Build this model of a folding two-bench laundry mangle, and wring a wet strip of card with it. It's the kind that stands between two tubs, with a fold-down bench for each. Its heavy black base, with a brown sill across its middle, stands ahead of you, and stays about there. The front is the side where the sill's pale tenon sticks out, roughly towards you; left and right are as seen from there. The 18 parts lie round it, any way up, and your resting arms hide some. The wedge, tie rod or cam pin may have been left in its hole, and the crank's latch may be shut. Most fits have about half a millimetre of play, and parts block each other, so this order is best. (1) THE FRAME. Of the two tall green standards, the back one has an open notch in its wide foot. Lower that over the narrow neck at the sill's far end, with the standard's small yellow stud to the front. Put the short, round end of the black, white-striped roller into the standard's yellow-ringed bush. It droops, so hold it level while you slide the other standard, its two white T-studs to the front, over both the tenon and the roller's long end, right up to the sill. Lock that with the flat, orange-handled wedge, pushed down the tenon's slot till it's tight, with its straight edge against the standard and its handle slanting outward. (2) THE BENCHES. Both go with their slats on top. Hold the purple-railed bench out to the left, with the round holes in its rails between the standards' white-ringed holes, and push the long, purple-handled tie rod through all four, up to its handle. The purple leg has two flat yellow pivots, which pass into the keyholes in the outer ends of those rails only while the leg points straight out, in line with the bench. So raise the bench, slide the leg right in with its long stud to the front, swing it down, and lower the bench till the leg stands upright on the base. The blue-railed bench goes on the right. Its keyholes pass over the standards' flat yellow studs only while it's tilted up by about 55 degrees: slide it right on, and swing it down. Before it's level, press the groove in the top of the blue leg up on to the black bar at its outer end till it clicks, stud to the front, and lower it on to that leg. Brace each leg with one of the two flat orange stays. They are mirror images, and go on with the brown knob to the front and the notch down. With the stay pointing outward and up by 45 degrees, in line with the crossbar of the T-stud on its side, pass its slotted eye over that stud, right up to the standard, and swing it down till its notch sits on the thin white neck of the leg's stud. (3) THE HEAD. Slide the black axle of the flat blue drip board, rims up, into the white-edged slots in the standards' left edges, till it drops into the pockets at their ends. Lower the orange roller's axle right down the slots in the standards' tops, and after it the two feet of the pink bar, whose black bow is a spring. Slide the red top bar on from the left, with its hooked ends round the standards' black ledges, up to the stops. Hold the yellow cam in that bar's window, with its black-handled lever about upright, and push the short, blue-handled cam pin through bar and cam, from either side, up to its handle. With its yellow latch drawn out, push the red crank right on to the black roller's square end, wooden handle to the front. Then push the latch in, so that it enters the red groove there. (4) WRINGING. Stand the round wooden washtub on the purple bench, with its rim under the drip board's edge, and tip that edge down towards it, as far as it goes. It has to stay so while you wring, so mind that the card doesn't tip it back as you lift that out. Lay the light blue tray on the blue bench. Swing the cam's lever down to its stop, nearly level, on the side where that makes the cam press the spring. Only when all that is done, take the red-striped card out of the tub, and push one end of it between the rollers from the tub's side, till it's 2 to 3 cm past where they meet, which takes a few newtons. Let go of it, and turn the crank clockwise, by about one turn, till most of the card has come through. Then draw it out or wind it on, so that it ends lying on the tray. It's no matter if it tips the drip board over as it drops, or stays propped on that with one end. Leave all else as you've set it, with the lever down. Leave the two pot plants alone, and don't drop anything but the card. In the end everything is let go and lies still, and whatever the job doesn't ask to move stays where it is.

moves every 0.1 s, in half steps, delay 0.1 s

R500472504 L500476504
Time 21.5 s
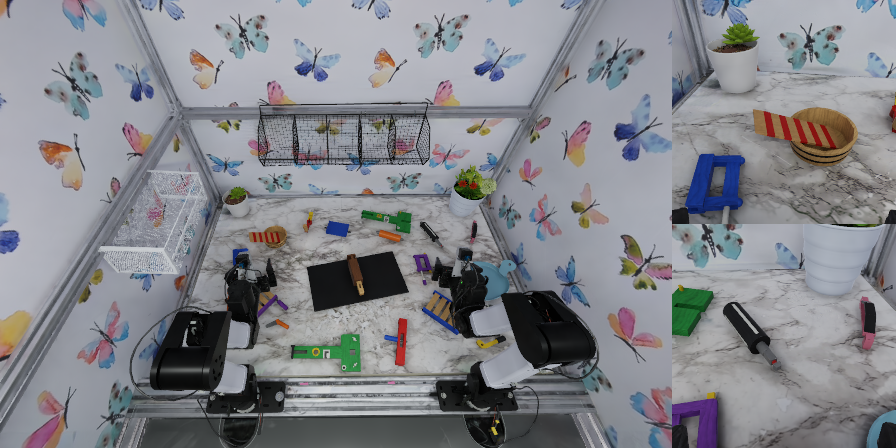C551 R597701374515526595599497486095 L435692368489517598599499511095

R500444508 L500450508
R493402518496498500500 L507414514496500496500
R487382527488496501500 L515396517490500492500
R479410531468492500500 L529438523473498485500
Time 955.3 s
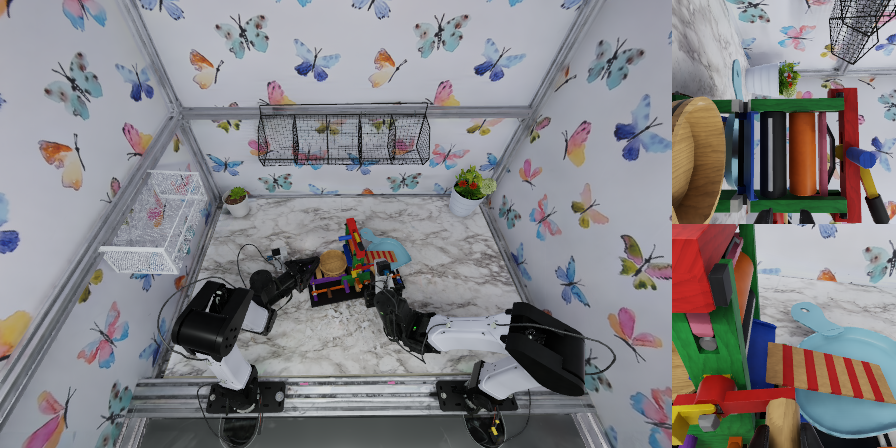C551 R529687356481527595598500519016 L486684365573499568501400499014

R482534495504498508490
R486516495506500508490
R484512495504504506490
R486510495504504504490
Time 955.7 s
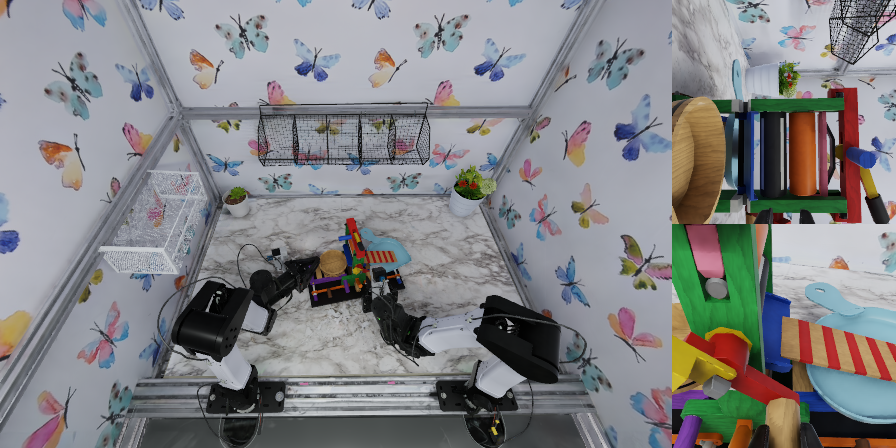C551 R526695356478527594597501523016 L486684365573499568501400499014

R484512495502506502490
R490506498502508502490
R492504498502508500490
R492502498500508500490
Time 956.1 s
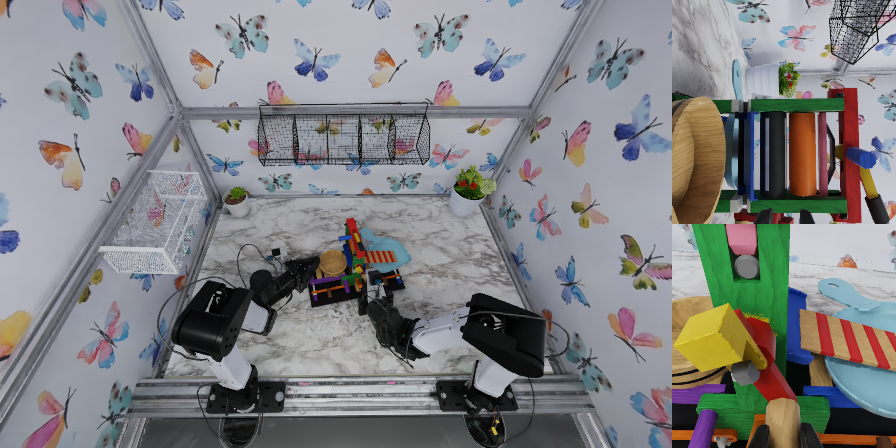C551 R523697355477526594597501524016 L486684365573499568501400499014

R488502497500506500490
R488502497500506500490
R486502495500506500490
R486502495500506500490
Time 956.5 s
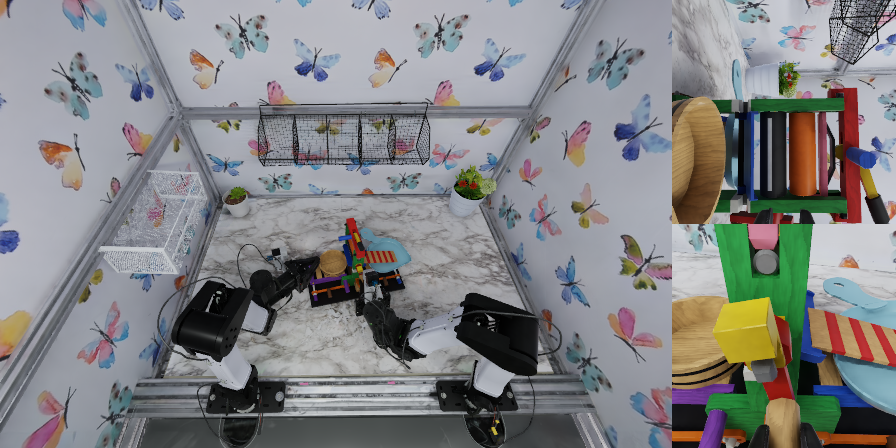C551 R521698355477525594597501523016 L486684365573499568501400499014

R492502498500506500490
hold
hold
hold
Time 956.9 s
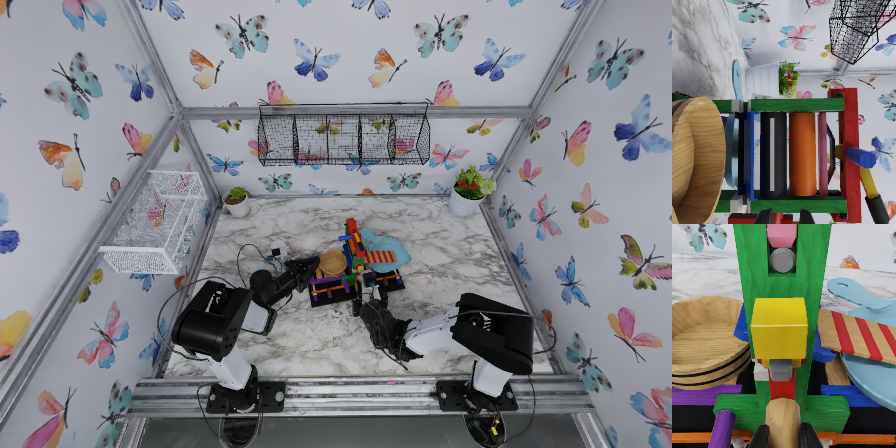C551 R520698354478525594598502522016 L486684365573499568501400499014

hold
hold
hold
hold
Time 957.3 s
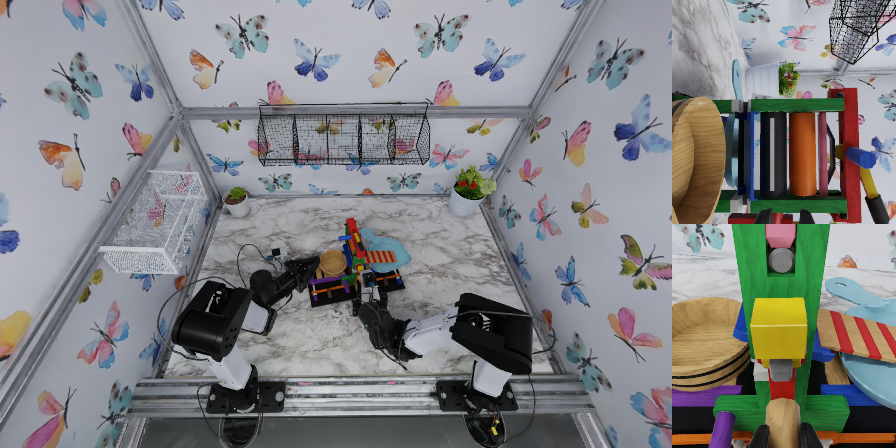C551 R520698354479525595598502521016 L486684365573499568501400499014

hold
hold
hold
R500500500500498500519
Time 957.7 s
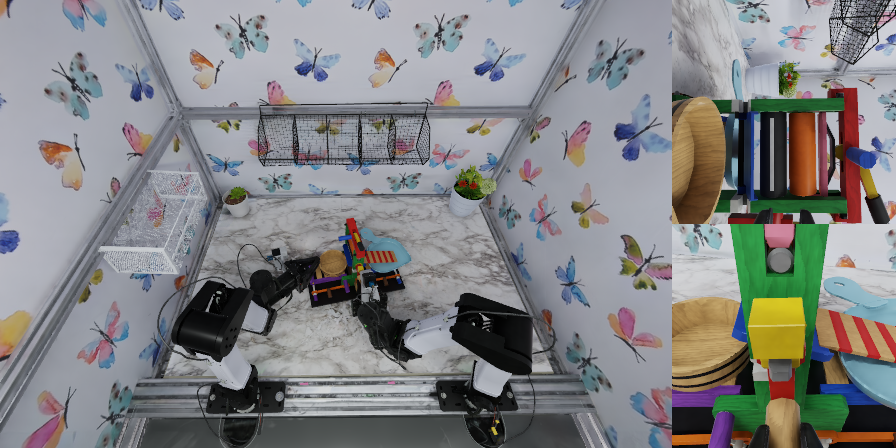C551 R520698354480525595598502520016 L486684365573499568501400499014

R500500500500496500519
R500500500500496500515
hold
R503498486
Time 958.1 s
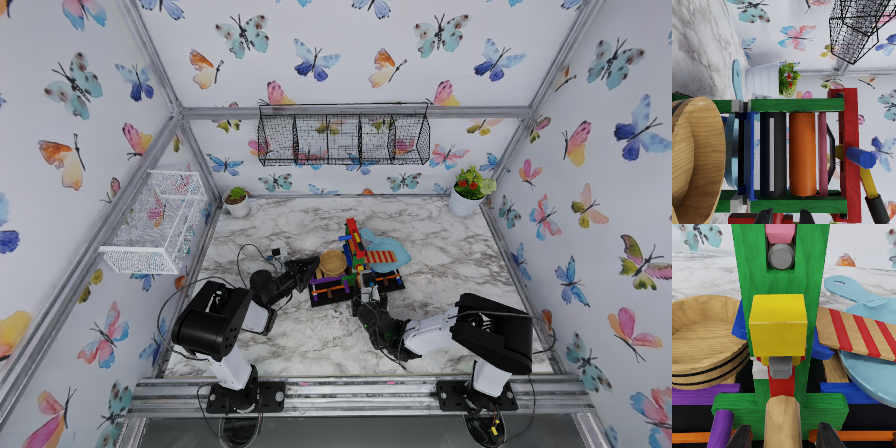C551 R520698354480525595598501520034 L486684365573499568501400499014

R509496474500500500500
R512488459
R512474451504502504500
R530466455504502506500
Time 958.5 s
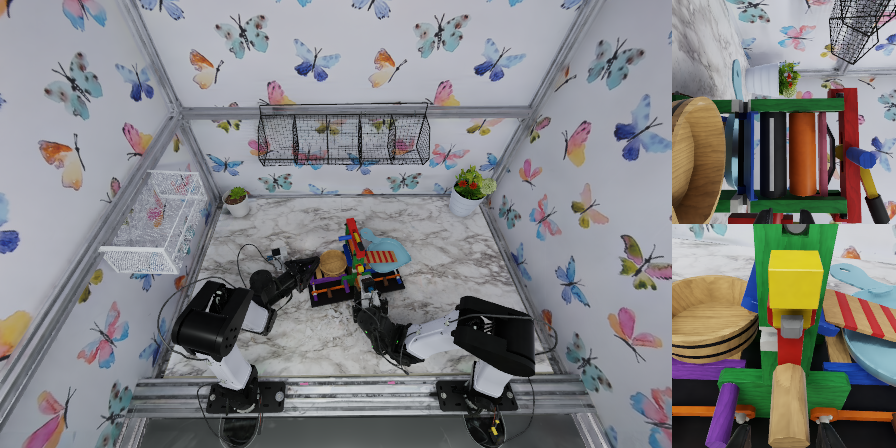C551 R520700351478527594597499523034 L486684365573499568501400499014

R544470466504504506500
R549476474502506504500
R537482482502506504500
R531486485502506502500
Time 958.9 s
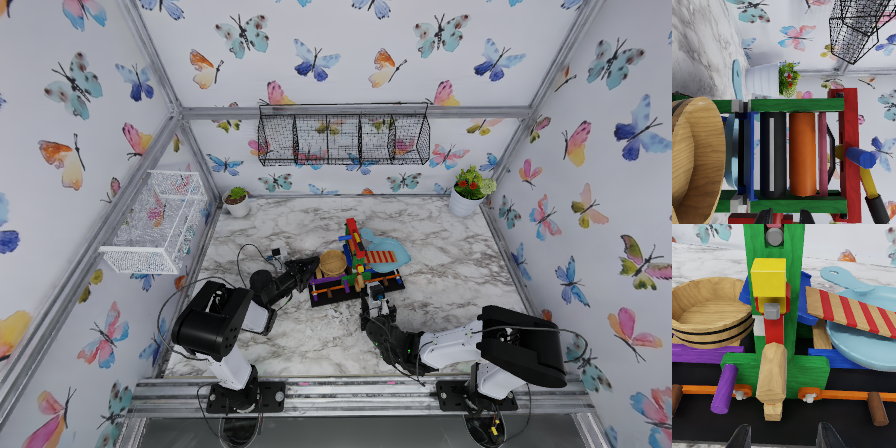C551 R524697344476526594597500524034 L486684365573499568501400499014

R529488489502506502500
R529488489504506502500
R528484491504504504500
R526484491504504504500
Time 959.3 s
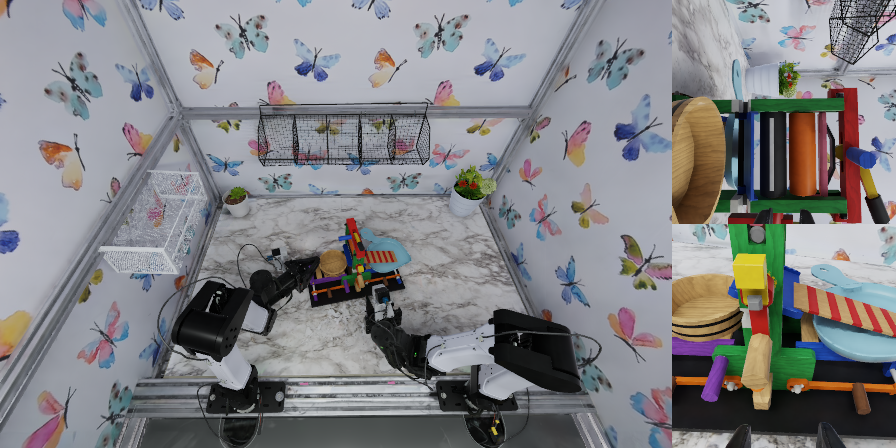C551 R528696342477526594597499524034 L486684365573499568501400499015

R524482493504504506500
R522484493504504506500
R518488495502504504500
R512490497
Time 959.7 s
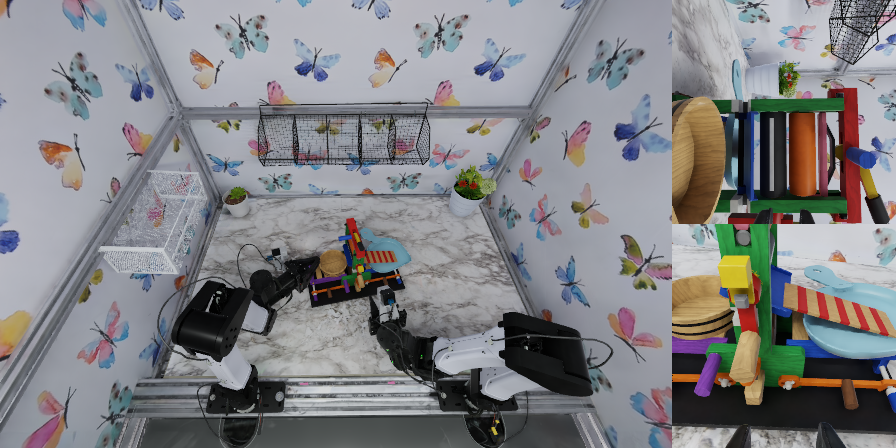C551 R530695340477526594597500524034 L486684365573499568501400499015

R508488498502504504500
R508490500502504504500
R508488500504504504500
R508486500504504504500
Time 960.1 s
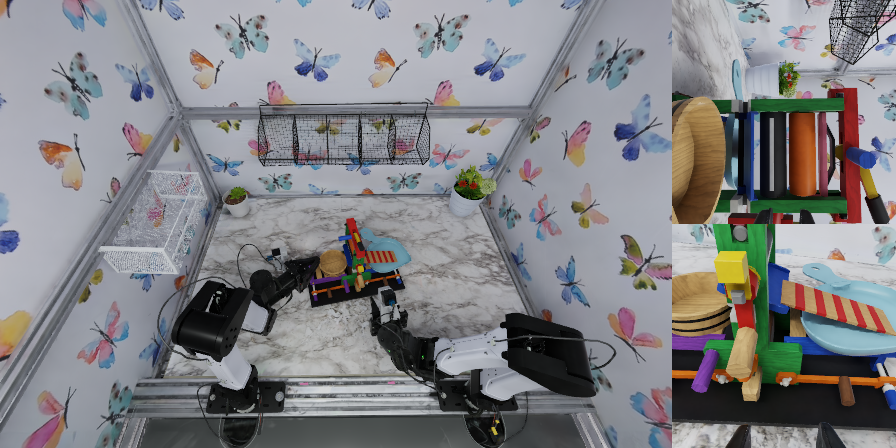C551 R531696340477526594597500524034 L486684365573499568501400499015

R506488500502504504500
R504492500
hold
hold
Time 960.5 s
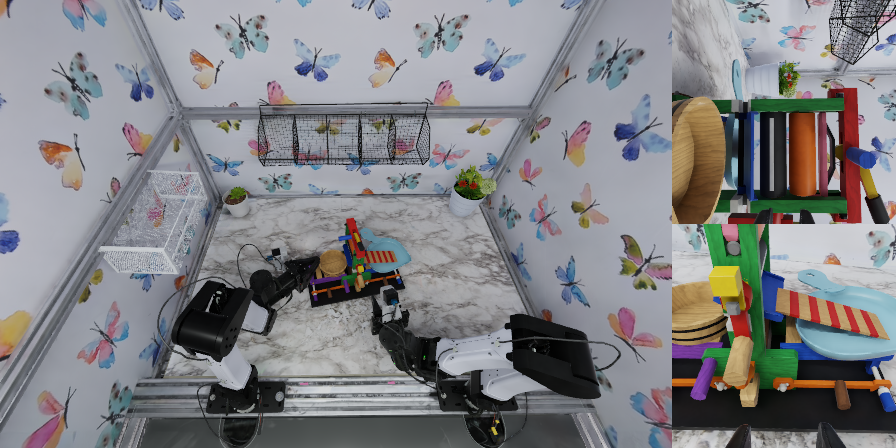C551 R532694340478525594597502522034 L486684365573499568501400499015

hold
hold
hold
hold
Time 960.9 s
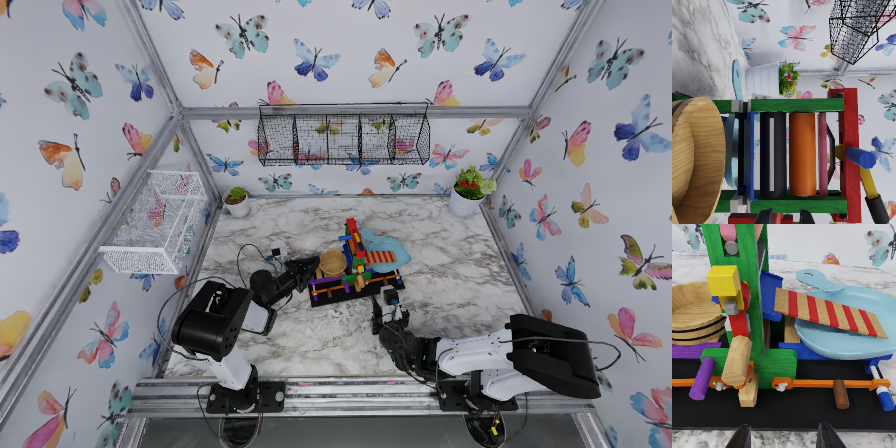C551 R532694340478525594598502522034 L486684365573499568501400499015

hold
hold
hold
hold
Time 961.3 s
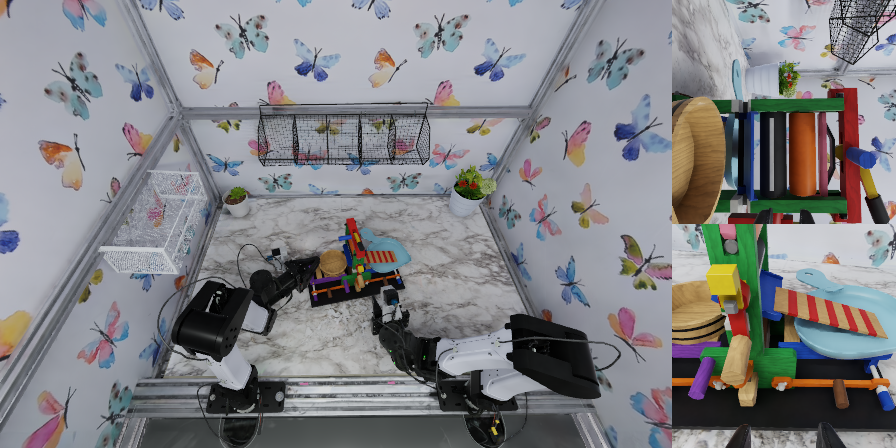C551 R532694340478525594598501522034 L486684365573499568501400499015

hold
hold
hold
hold
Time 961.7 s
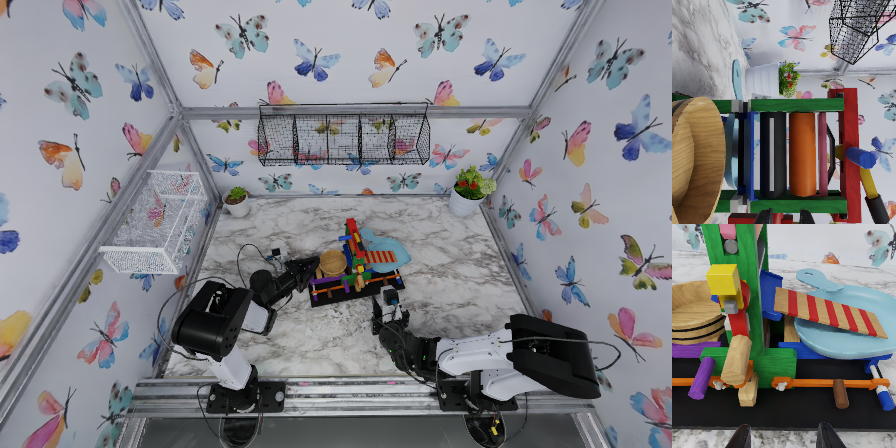C551 R532694340478525594598501522034 L486684365573499568501400499015

done
